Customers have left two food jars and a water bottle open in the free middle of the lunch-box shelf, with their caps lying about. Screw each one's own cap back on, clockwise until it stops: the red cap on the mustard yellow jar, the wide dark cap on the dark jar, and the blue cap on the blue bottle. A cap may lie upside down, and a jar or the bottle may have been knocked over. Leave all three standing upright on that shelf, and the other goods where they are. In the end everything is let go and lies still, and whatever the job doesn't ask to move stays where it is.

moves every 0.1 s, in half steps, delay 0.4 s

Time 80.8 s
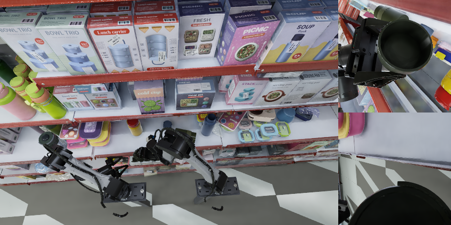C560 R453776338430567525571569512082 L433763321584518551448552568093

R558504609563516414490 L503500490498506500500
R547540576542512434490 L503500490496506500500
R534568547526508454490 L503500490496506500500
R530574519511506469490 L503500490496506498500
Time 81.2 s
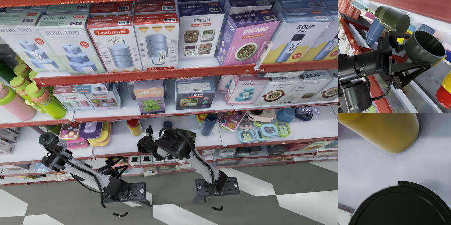C560 R456775358458571556591532527082 L433763321584517551448552568093

R521564510506504481490 L503500490496506498500
R511534511507502489490 L503500490498506500500
R499516514508502495490 L503500490498506500500
R497518512 L503500490496506498500
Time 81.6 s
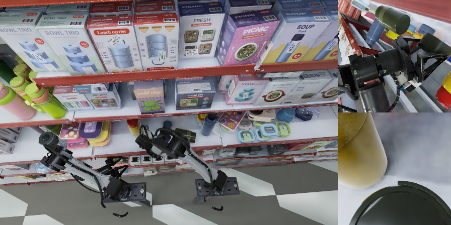C560 R460785366478569569596504527082 L433763321584518551448552568093

R503524508 L503500490496506500500
R506524503 L503500490498506500500
R506522503 L503500490498506498500
R507522505 L503500492498506500500
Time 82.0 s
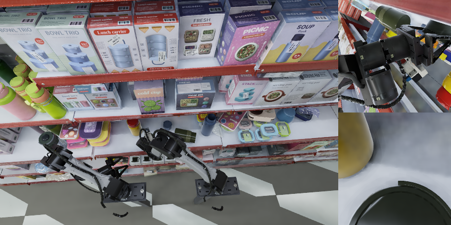C560 R461789366480568570596500527081 L433763321584518551448552568093

R506522503 L503500492496506498500
R506522503 L503500492496506500500
R506522503 L503500492496506500500
R506522503 L503500492496506500500
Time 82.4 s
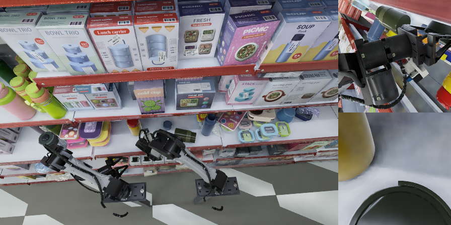C560 R461789367481567572596499526081 L433763321584517551448552568093

R506522503 L503500492496506500500
R506522503 L503500492496506500500
R506522503 L503500492
R506522503 L501500494
R506522503
R506522503
R506522503
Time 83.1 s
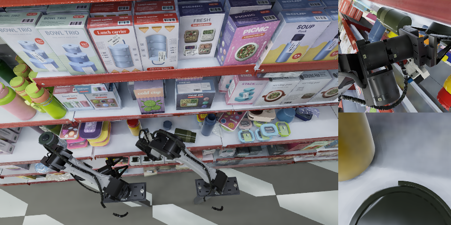C560 R461789367481567572596499526081 L433763321585518549449552568093

R506522503
R506522503494500499514
R506522503494500499513
R506522503494500499510
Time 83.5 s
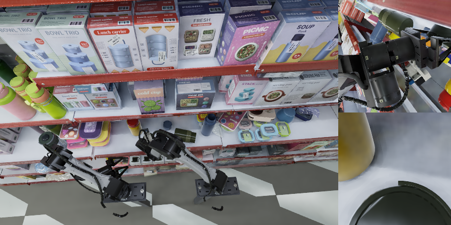C560 R461789367481567572596499526081 L433763320586518548450553569093

R504510504
R500502504
R498500504
R503490494
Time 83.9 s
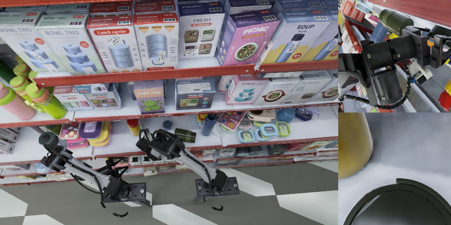C560 R462792367481568571596499527092 L433763320586518548450553569093

R507480483
R512470473500502500500
R509454471
R501442464500504504500
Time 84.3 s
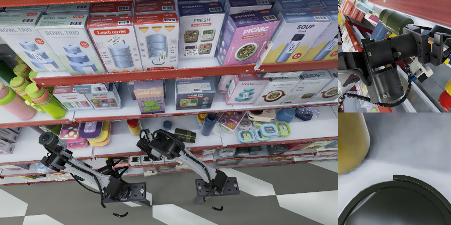C560 R462792367481568571596499527092 L433763320586518548450553569093

R495436462499506508500
R507428461482514524500
R525426460465522537500
R562426476450538551500
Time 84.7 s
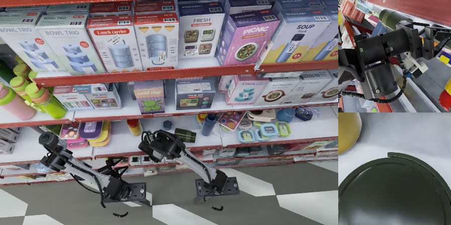C560 R466792361482570569596498527092 L433763320586518548450553569093

R590430496441550559500
R615442508437562562500
R623454503435568562500
R618462492437568562500
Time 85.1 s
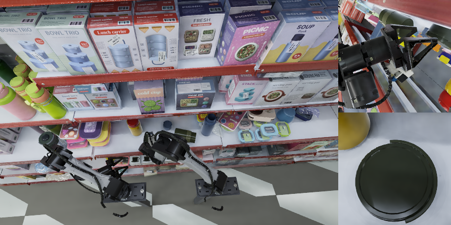C560 R469782354476575561597515519092 L433763320586518548450553569093

R613464486439570562500
R609466484445570559500
R603468485449570557500
R593470482453568556500
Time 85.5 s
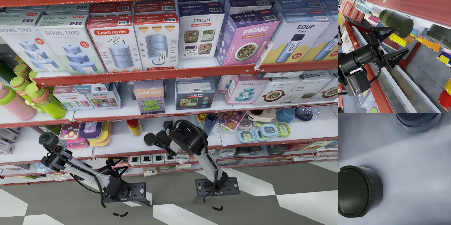C560 R489774358473583549590540482092 L433763320586518548450553569093

R585470480457568554500
R580468479459570556500
R579468481461572558500
R584466497471572557500
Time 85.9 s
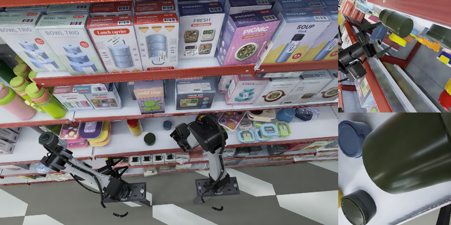C560 R512769358466585540555552434092 L433763320586518548450553569093

R585466511482570552500
R548494516487548535500
R508520517492526523500
R477532512491508513500
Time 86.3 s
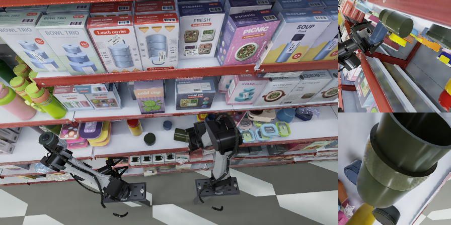C560 R526766358461583540515549414092 L433763320586518548450553569093

R474534506491500509500
R481510510499500506500
R489498511
R490494505
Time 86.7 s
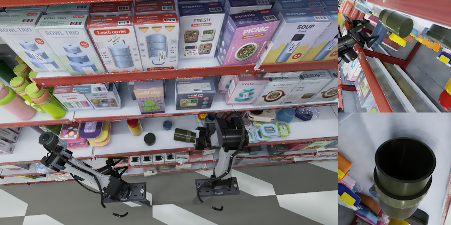C560 R536769359460581543483540410092 L433763320586518548450553569093

R492496501
R492498499
R494498497
R494500497
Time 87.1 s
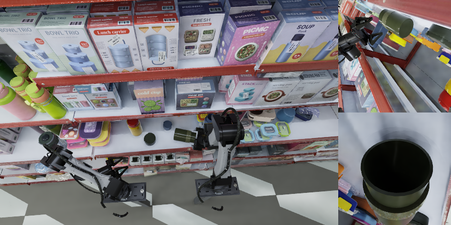C560 R534770361459580544482540410092 L433763320586518548450553569093

R494500497
R494500497
R494500497
R494500497
R494500497
R496500496
R498500496
R500500496
hold
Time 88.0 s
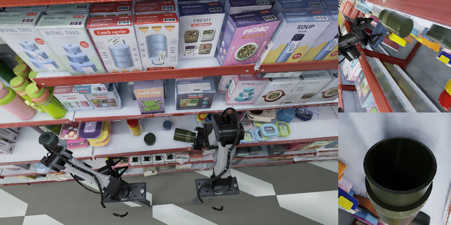C560 R534770361458579544482540410092 L433763320586518548450553569093

hold
hold
hold
hold
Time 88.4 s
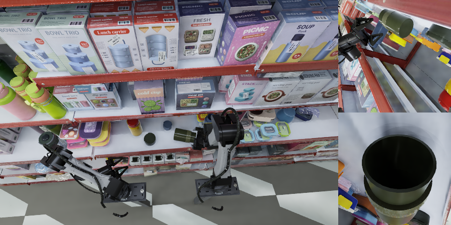C560 R533770361458579543482540410092 L433763320586518548450553569093

hold
hold
hold
hold
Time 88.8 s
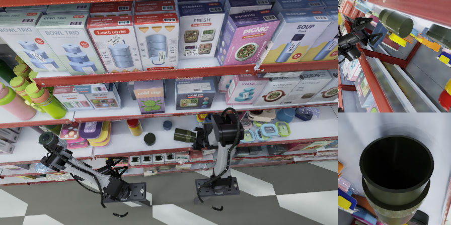C560 R533770360458580543482539410092 L433763320586518548450553569093

R491506513
R484514523504504502500
R475530532504506502500
R475544532502506500500
R477548532502506498500
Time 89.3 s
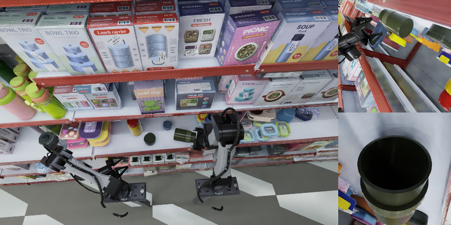C560 R533770360457580542482538409092 L433763320586518548450553569093

R481546536504506498500
R483548534504506498500
R482554528502506498500
R488546519
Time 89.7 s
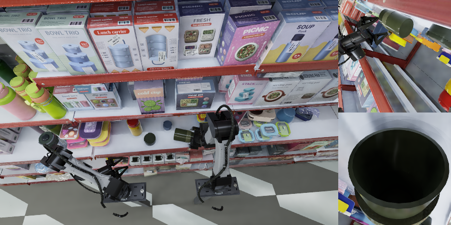C560 R528776364456579542482538409092 L433763320586518548450553569093

R491538515502502496500
R499522508
R503516506
R506512499502502496472
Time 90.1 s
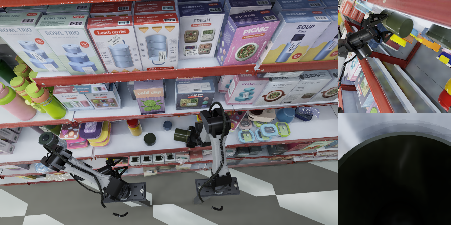C560 R524782368456579542481538409092 L433763320586518548450553569093

R506514497500502496472
R508512497500502496481
R506512497500502496481
R506514497500502496481
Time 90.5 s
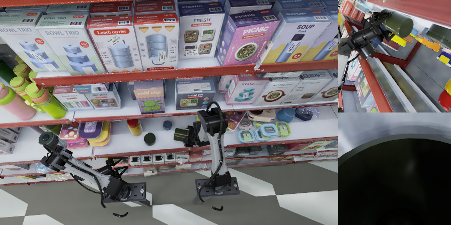C560 R522784370456579542482538409088 L433763320586518548450553569093

R511500489 L498494500514502505500
R516486480498502496490 L498490498527504510500
R524460478500502496490 L494480499554510523500
R526436480504500498490 L490474499577514533500
R497424490520492500490 L488470499590516542500
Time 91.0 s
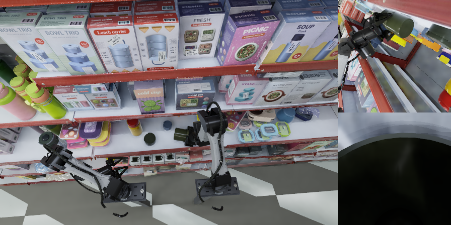C560 R522784370456579542482538409085 L433763320586518548450552569093

R467426495532484503490 L486468499596516546500
R422442479536470503490 L486468499598516546500
R385448470538460503490 L486470499598516546500
R360440482545456504490 L488470499600516545500
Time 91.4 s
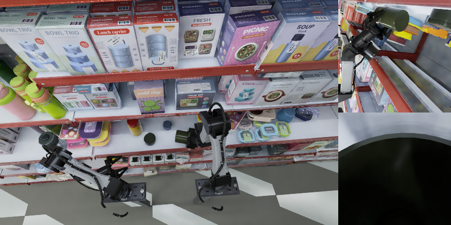C560 R525780365458581540482536408085 L432760320586515549449530580093

R356430501549460508490 L488468497601516547500
R354420511553466513490 L486468495603514547500
R355418515554470515490 L484468495603514547500
R351414513554472519490 L482474496596512546500
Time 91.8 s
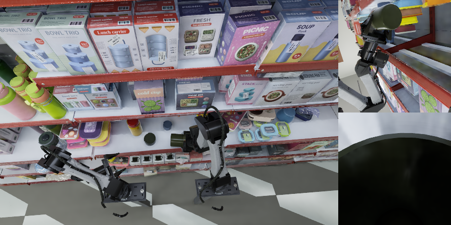C560 R510775355450578538500544410085 L430755320587510549454475585093

R350412507552474522490 L480478496592510544500
R351412499552478524490 L484488503574506540500
R354416489550480524490 L489496509559502535500
R368424486548482524490 L507498509538504523500
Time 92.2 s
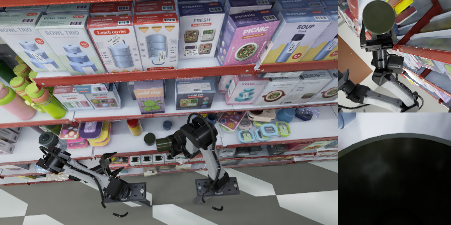C560 R488769350438570537519558421085 L428750320587505548467432566093

R382434484546486522490 L521498510523506514500
R409448490538490521490 L517500509515504509500
R425454493532494519490 L513502507511504507500
R452456506526498518490 L501506506509500507500
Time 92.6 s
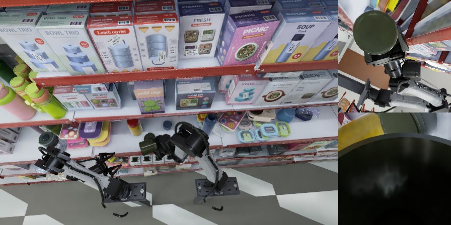C560 R467761344428559537525571435085 L426748321587504548479413545093

R470458519522502516490 L499508506509500507500
R480458524520504516490 L499508506509500507500
R482460526518506517490 L499508506507500507500
R482460526518506517490 L499506506507498507500
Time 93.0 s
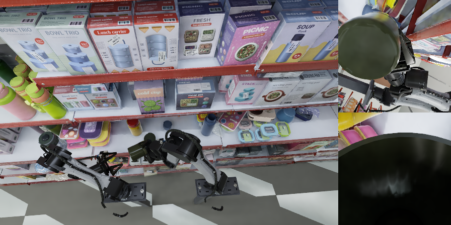C560 R454759337423552536529579446085 L428748321589503546481411541093

R482460524516504517490 L499506506507498507500
R482460522516504517490 L499508506507498507500
R480460522516504517490 L499508506507500507500
R482460522516504517490 L499508506507500507500
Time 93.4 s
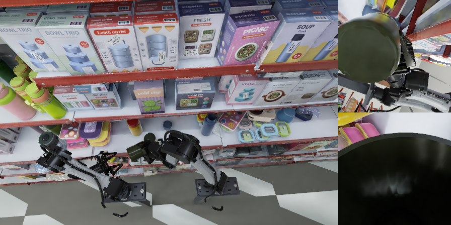C560 R453759338423552537529580447085 L428748321589503546482411541093

R480460522516504517490 L499508506507500507500
R480460522516502517490 L499508506507500507500
R480460520516502517490 L499508506507500507500
R480460520516502517490 L498508504507500507500
R480460520516502517490 L498506504505500506500
R482460520516502517490 L498506502
R482460522516502517490 L500506502
R482462520514504517490 L500506500
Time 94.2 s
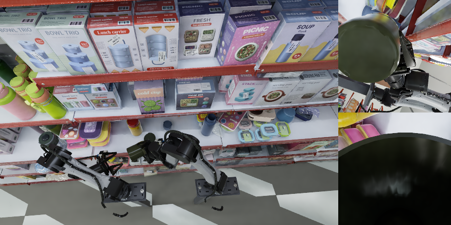C560 R454759338423552537529580447085 L428747321589503546482410540093

R483464518511504515490 L500506500
R483466518511504515490 L500506500
R485468517511502515490 L500506500
R485468515511502515490 L498506500
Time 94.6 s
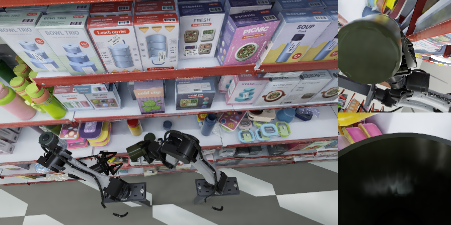C560 R453758338423551538528581448085 L428748322588503547482410539093

R485468515511502515490 L498506500
R485466515511502515490 L500504500
R485466515511502515490 L500504500
R485468515511502515490 L500504500
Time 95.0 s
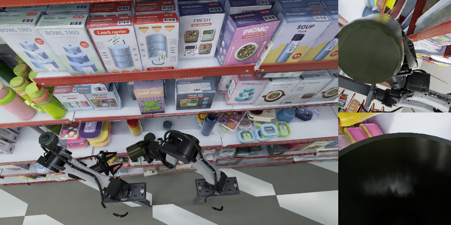C560 R453758339423550538528581449085 L428748322588503547483410539093

R485468515511502515490 L498506500
R485468515511502513490 L498506500
R485468515511502513490 L498506502
R485466515511502513490 L500504500
R485466515511502513490 L500504500
R485466515511502513490 L500504500
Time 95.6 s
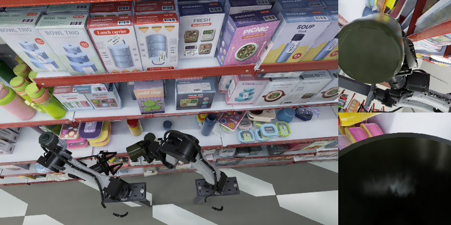C560 R453758339422550538527581449085 L428748322588503547483410539093

R485466515509502513490 L500506500
R485466515509502513490 L500506500
R487468515509502513490 L498504500
R487470513509502513490 L498504500
R487470513509502513490
R489470513509502513490
R489472513509502511490
R489474513509502511490
R489474511509502511490
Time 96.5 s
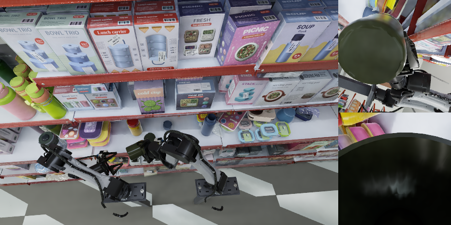C560 R452757339422549539527582449085 L428748322588503547483409539093

R491474513509502511490
R491474513509502511490
R491474513507502511490
R491476511507502511490
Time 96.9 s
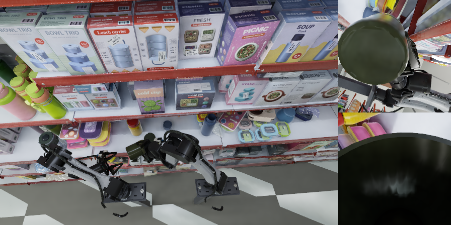C560 R452757339422549539526582450085 L428748322588504547483409539093

R491476511507502511490
R491476511507502511490
R491476511507502511490
R491476511507502509490
R491478509507502509490
R493484507505502508490
R495486507505502506490
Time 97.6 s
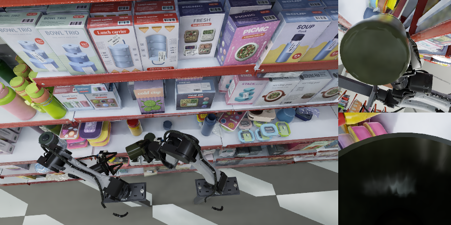C560 R452757339421548539526583450085 L428748322588504547484409538093

R497488506505502506490
R497490506
R497490506
R497492506
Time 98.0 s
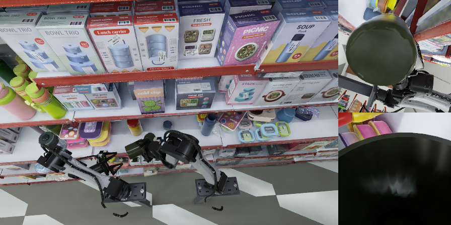C560 R452755340421546540524584451085 L428748322588504547484409538093

R497492506
R497490506
R496490504
R496490504
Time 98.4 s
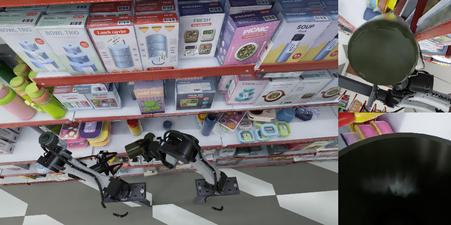C560 R451755340420545540523584451085 L428748322588504547484409538093

R496490504 L513508511502498500500
R497490506 L526516522504496498500
R497490506 L541522537506494497500
R496492504 L550526544504490496500
R496492504 L556520545499488492500
R496494504 L554516547497486490500
R498494504 L547516552497490492500
R496494502 L543520552495492492500
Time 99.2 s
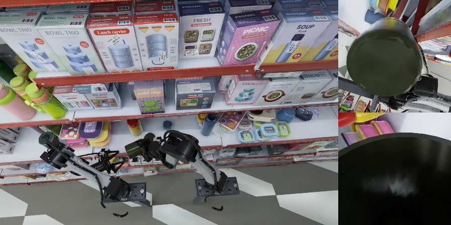C560 R451755340420545541523585452085 L431750325589505545486408536093

R487490489500494504490 L540516539493498491500
R478488474497488506490 L534514525491500489500
R469484463495482510490 L527510512489498487500
R464482457493478513490 L522506502487498487500
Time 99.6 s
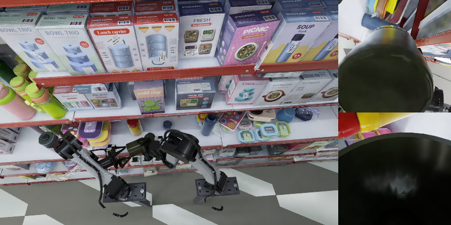C560 R454756344424545547522585452085 L440752333588504546486407533093

R460480453493476513490 L520502498487498487500
R460480451493476513490 L518502498487498487500
R460480453493476515490 L518502498487498487500
R460480453493476515490 L518502498487498489500
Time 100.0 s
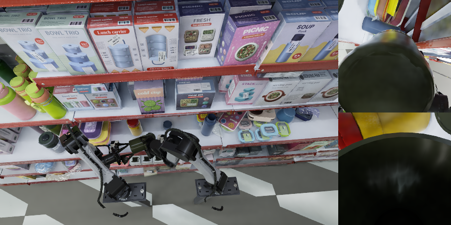C560 R456756347428547551522586453085 L442754337589503545487406532093

R460480451493476515490 L518502498487498489500
R460480451493476515490 L518502496487498487500
R460480453493476515490 L507500487487500487500
R460480453493476515490 L496500476487502487500
R460480451493476515490 L481498462487506487500
R462480455493478513490 L470498450487508489500
R473484468495484510490 L469496446489504491500
R484490483495490507490 L473492446491502491500
R489490491497494506490 L488488455493500491500
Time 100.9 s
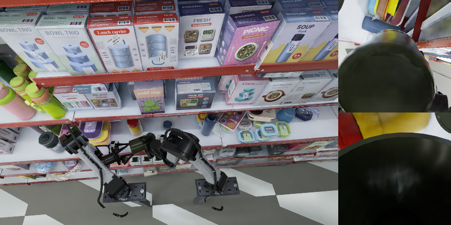C560 R455756345425546548522586453085 L441753335590503544487407533093

R491490493496496504490 L495488466495500490500
R492490495 L504488478495502492500
R493490495 L507490485495504492500
R493490495 L507492489495504492500
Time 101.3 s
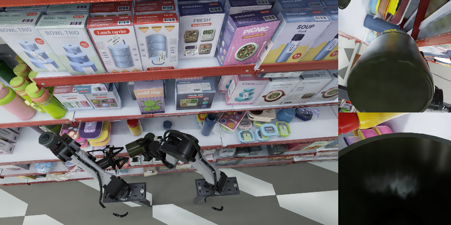C560 R452755341421545543523585453085 L434753329588503547485407535093

R493490495 L505492492495502492500
R493490495 L505492493495502494500
R493490495 L503492494495500494500
R494490497 L503492494495500494500
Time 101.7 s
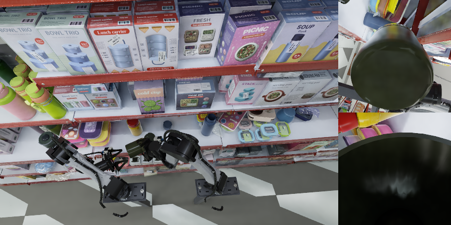C560 R452755341421545542523585453085 L434753327588503547485408535093

R494490497 L503492494495500494500
R494490499 L503492494495500494500
R496490500 L503492494495500494500
R496490500 L504494496497500494500
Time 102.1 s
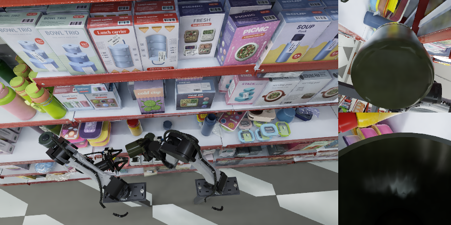C560 R452755341421545542523585452085 L434753327589503546485408535093

R496490500 L502494498
R496490500
R496490500
R496490500
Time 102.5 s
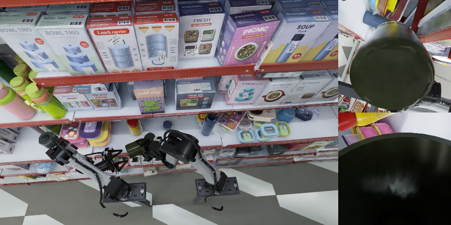C560 R452755341421545542523585452085 L434752327589502546484408536093

R496492500
R496490500
R496490500
R496492500
